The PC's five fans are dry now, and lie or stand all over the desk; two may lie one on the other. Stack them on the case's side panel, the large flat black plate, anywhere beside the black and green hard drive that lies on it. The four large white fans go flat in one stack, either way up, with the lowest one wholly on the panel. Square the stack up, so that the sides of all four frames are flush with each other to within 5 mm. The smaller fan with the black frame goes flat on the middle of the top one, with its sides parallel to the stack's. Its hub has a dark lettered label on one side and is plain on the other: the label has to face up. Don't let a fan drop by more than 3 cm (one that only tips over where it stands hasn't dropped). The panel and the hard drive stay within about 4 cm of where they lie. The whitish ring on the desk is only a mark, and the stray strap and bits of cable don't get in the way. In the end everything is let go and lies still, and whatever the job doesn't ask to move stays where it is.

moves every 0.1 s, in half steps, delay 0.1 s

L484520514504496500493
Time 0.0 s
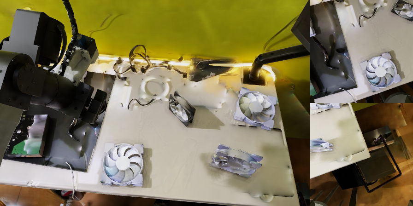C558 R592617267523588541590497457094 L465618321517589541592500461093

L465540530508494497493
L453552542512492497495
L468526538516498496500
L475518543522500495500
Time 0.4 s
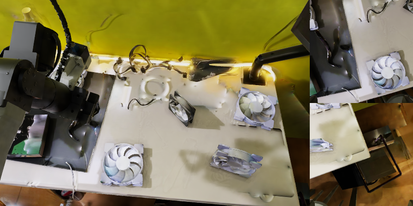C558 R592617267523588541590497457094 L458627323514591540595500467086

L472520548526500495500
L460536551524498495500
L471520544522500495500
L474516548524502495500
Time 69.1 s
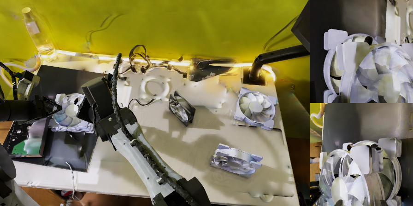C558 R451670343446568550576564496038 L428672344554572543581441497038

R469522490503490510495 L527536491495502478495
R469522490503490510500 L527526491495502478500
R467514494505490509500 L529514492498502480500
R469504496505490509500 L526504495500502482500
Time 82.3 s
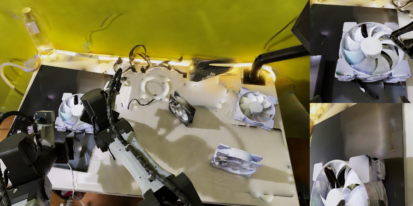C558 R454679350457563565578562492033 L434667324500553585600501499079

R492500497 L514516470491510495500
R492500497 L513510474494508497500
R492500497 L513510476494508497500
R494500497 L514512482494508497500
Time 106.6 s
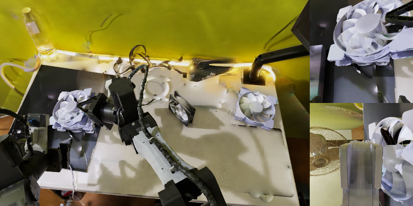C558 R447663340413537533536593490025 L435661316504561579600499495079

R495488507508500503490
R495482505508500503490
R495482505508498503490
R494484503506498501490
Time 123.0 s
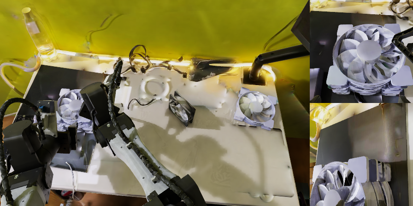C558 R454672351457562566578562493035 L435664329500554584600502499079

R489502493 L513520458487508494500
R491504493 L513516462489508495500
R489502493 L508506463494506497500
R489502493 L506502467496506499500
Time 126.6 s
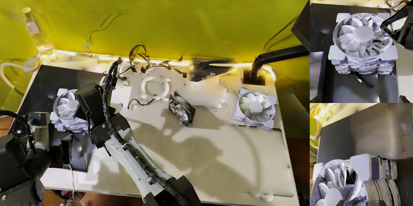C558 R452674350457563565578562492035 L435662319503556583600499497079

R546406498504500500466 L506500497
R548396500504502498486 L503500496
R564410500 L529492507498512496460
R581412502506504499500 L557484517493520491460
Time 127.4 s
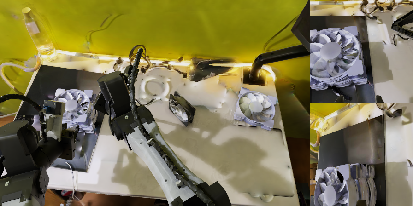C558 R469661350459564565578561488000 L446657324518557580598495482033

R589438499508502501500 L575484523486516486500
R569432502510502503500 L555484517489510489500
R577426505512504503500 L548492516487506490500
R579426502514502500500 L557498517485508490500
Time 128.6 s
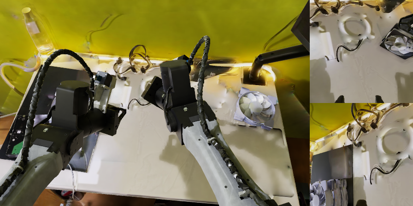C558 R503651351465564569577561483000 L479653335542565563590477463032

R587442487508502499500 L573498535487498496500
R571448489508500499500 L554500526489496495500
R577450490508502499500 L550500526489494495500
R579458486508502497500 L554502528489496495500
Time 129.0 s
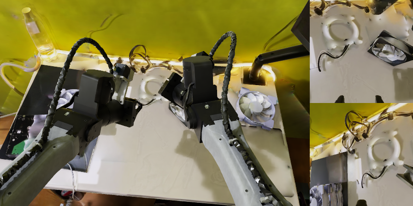C558 R514647352467563570577561482000 L490653339545568558589473463032

R588462481508502497500 L571504534487498496500
R570460483508502497500 L553508522488498497500
R572466483510502499500 L551508522487496496500
R572474481512502499500 L555508523485496496500
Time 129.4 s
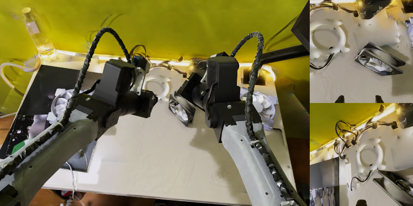C558 R526647351469563571577561479000 L501653344547569555588469463032

R584484478512502499500 L572510527483498496500
R569472487514502498500 L553514518484498500500
R569472491518504498500 L548516514484498500500
R565476490520502496500 L553516518482498500500
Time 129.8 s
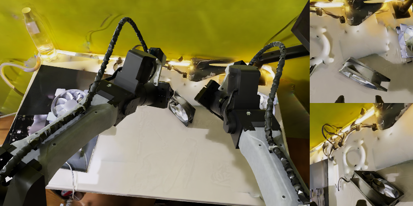C558 R538651348472565570576560475000 L513652349550570551586464464032

R574486483518502496500 L567516524480500498500
R559478491518502496500 L552520514482500500500
R566478492520504496500 L548524510480498500500
R565480490520502496500 L554524512480500500500
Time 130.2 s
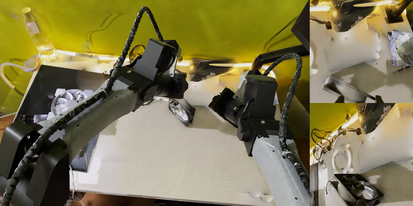C558 R548656345474565572575560473000 L523651354552571547585461465032

R575488485520504496500 L571520521480500498500
R561480490520502496500 L554524510482502500500
R564480492520502496500 L551530506480502500500
R564480492522502495500 L553532508478502501500
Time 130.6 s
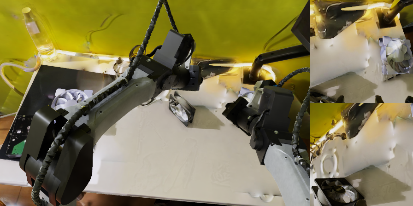C558 R558662343477564573574561471000 L534651358554572543584457467032

R573492489519504494500 L571532518476502499500
R559490491515502494500 L553534506478502501500
R562492492515502494500 L546552500478502503500
R564500492515502494500 L544564501476502503500
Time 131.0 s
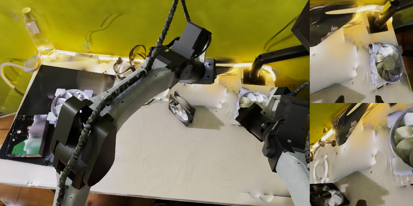C558 R568664341480561576573561470000 L545652363556573539583453468032

R575518487513504494500 L558572511478502503500
R563518488509504495500 L543568503480502502500
R563524490509502495500 L530582494482500504500
R563526488509502495500 L519588494484500504500
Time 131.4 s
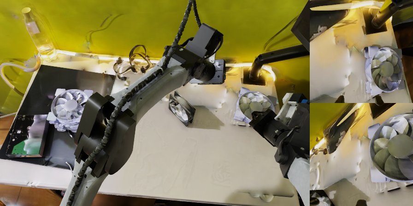C558 R578667340484559579573561469000 L553659365557575534582451470032

R573532485509502495500 L524598501486498504500
R559526487507502495500 L520586502488500503500
R563526488509502495500 L514558498492500501500
R563524490509502495500 L508524499
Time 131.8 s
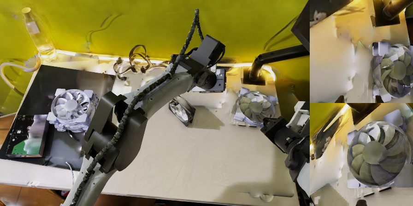C558 R588673338487558580572562467000 L556672365555578530583451474032

R573532489509502495500 L506504501
R559526489507502495500 L504506498
R563520502509502495500 L501508496
R565514518511498493500 L501510494
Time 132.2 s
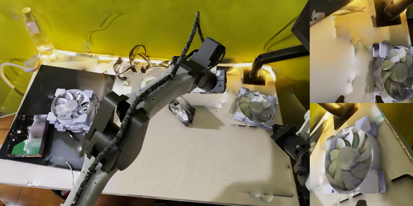C558 R598680335489558581570562465000 L557672366556577531583450474032

R578516529513498492500 L501510494
R561506523511498493500 L501510494
R551498536509496495500 L501510494
R537488554509494495500 L501510494
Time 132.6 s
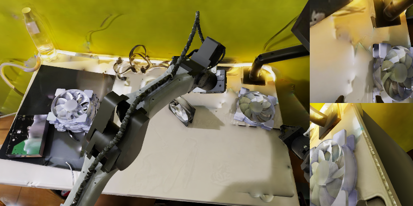C558 R607686338490557582570562465000 L557672366556577531583450474032

R536488566509492495500 L501510494
R525500553506492497500 L501510494
R511512539500492500500 L501510494
R500516532498492500500 L499510494
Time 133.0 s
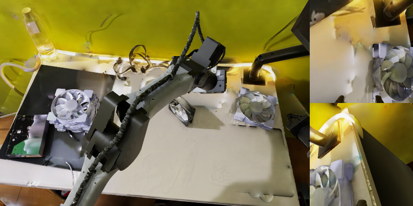C558 R614685349491553584572562469000 L557672366556577531583450474032

R495514527500492500500 L499510494
R495510523500492498500 L500510496
R496506519502494498500 L500512496
R500504516 L500512496
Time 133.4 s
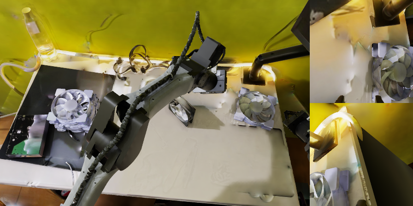C558 R614688353489554584573562470000 L557672365556577530582450474032

R500502516 L498510496
R500502518 L498510496
R500502516 L498510496
R499500510 L498512496
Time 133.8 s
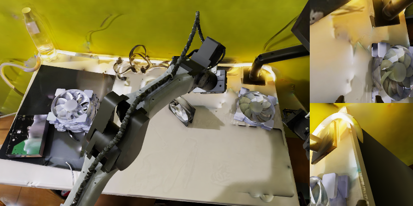C558 R614689355488553584573562471000 L557672365556577530582450474032

R501498506 L498512496
R502498504 L498510496
R504496503 L498512496
R502498502 L498510496
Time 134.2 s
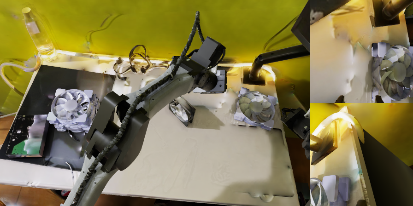C558 R613689356488553584573562471000 L557672365556577530582450474032

L498512496
L498512496
L498510496
L498510496
L498512496
L498512496
L498510496
L498512496
L498510496
L498510496
L498512496
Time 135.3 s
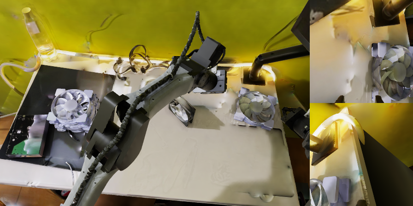C558 R613689356488553584574561472000 L557672365556577530582450474032

L498512496
L498512496
L498512496
L498512496
L498512496
L498512496
L498510496
L500508498
L500506498
L500506498
R486500502 L500506498
R472500503 L500506500
R456500505 L500504500
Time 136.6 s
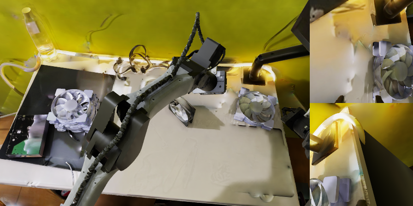C558 R613689357487553584574561472000 L557673365556577530583450474032

R442500507 L500504500
R437490510 L500504500
R434484508 L500504500
R434484504 L498504500
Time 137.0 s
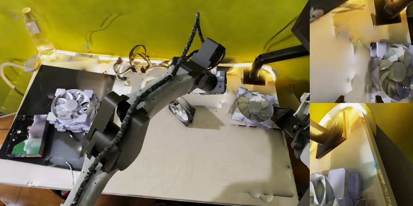C558 R605691358486553584574562474000 L557673365556577530583450474032

R434484504 L500504500
R442484501 L500504500
R450484500 L500504500
R458484499 L498504500
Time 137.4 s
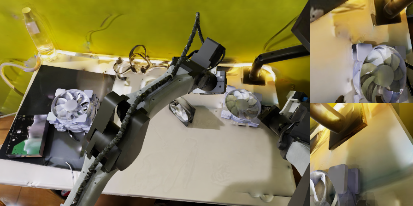C558 R595691360485553584575561475000 L557673365556577530583450474032

R464484498 L500504500
R475484495 L500504500
R483484494 L500504500
R511476491 L500504500
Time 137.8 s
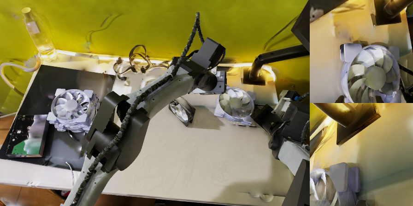C558 R590691361486553584575561474000 L557673365556577530583450474032

R531470486
R539434487498504500532 L500504500
R539398487498502500532 L500504500
R518386482489498495521 L500504500
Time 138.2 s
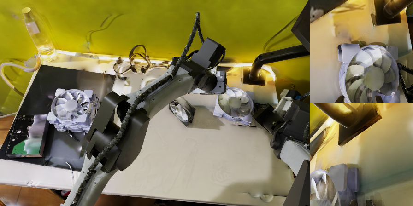C558 R592688360485553584574562474022 L557673365556577530583450474032

R489392475483494490500 L498504500
R467418478482492488500
R461444479482492488500
R466468482484494488500
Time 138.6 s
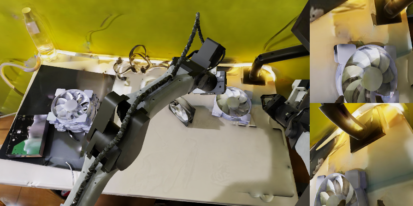C558 R593676358484558580576558472032 L557673365556577530583450474032

R474478483487496490500
R484472486491498489500
R487460490495500489500
R487454494497498488500
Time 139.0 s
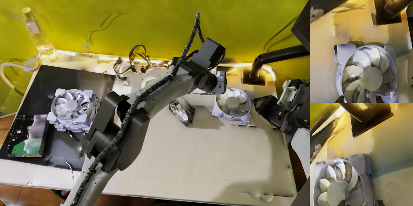C558 R588679355482566573578554470032 L557673365556577530583450474032

R487450496499500488500
R494448499503500490500
R500448498505502491500
R504446500507502491500
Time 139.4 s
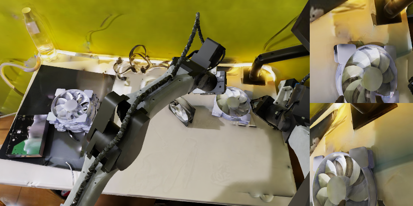C558 R586680354482569570580552469032 L557673365556577530583450474032

R504446501507502493500
R504446501507502493500
R504444501507502493500
R504444503507504493500
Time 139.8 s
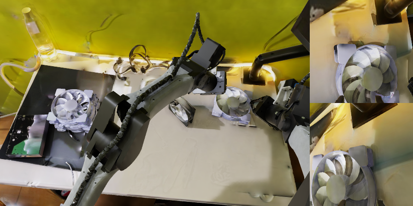C558 R586680354482570569580551469032 L557673365556577530583450474032

R504446503507504493500
R504446503509504493500
R504446501509502493500
R504446501509502493500
R502446502509502493500
R502446502509502493500
R504446501509502493500
R504446501509504493500
R502448502507504493500
R504448501507504493500
R502448502507502493500
R502448502509502493500
R502448502509502493500
R502448502509502493500
R502448504509502493500
R502448504509502493500
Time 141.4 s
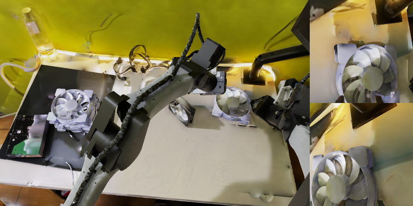C558 R586680354483570569580551469032 L557673365556577529583450474032

R502452502507502495500
R502464502505502495500
R502470500503502496500
R502480500503502496500
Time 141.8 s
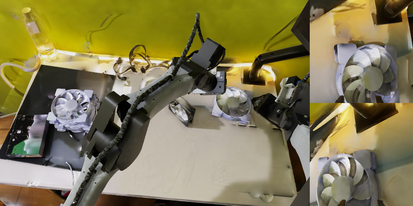C558 R586677355483569571581551470032 L557673365556577529583450474032

R502486500503502496500
R502492500503502496500
R502498500503502496500
R502504500
R502512498
R502514498
R502512498
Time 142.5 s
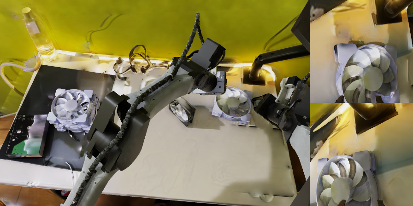C558 R586677355484568571581551470032 L557673365556577529583450474032

R502510498
R502508498
R501510496
R501510496
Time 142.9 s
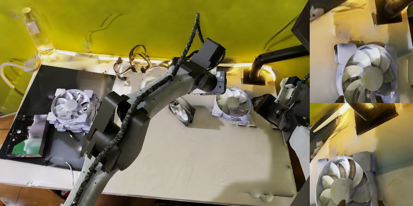C558 R587677355484567572581551471032 L557673365556577529583450474032

R501510496
R501510496
R501510496
R501510496
R500508496
R500504498
hold
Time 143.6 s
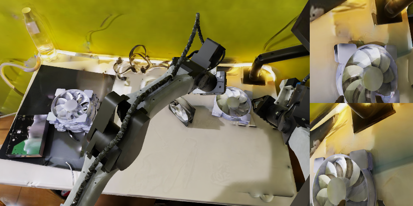C558 R587679354485568571581550470032 L557673365556577529583450474032

hold
hold
R493500509502498500506 L502502504500498500506
R488502518500498500506 L505504505500498500506
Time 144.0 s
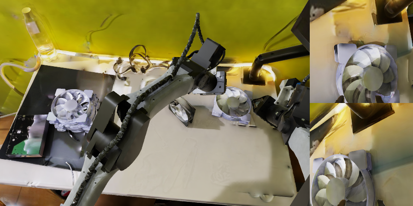C558 R587679355485568572581550470034 L557673365556577529583450474033

R483506524500496500509 L507506509500498500510
R484508532500496500506 L510504515500496500506
R491520523 L510512515
R497530510 L510516513504496498500
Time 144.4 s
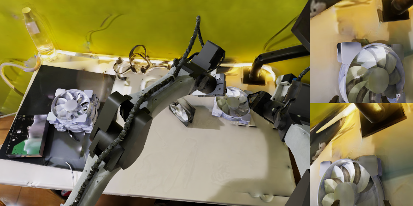C558 R584677358484567573583549473044 L557677365555579528584451475043

R502532502 L507522509506496497500
R504528501 L507526509506496497500
R502526502 L507526509506498497500
R502526502 L509512511505498495500
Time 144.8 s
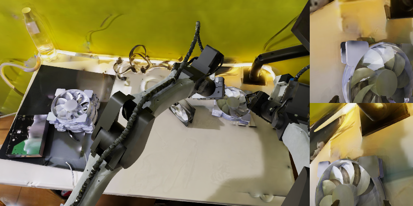C558 R584679359484567572583549473044 L557682365554579527584451476043

R502530502 L509506511505498495500
R502536502 L507504511506498497500
R502542500 L507508509506498497500
R502546498 L505514507504498498500
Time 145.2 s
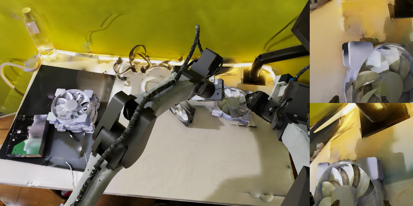C558 R584680359484567573583549473044 L557684365555579528583451476043

R502548498 L505516507
R502540498 L507510509
R502534498 L507502509506498497500
R502528498 L507496509506498497500
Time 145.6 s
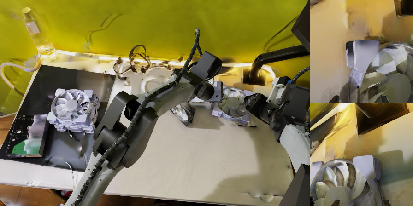C558 R584683359484567573583549473044 L557687365555579528584451476043

R502526498 L505492507506498497500
R501526496 L505490509506498497500
R501526496 L505492507506498497500
R501526496 L505490507
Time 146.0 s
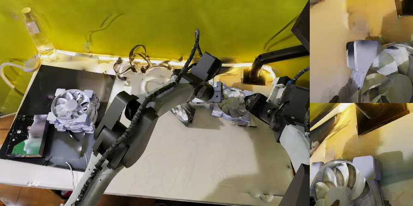C558 R584683359484567573583549473044 L557688365555579528583451476043

R501526496 L505490507
R501526496 L505492505
R501526496 L505490505
R501526496 L505490505
R501526496 L505490505
R501524496 L505490505
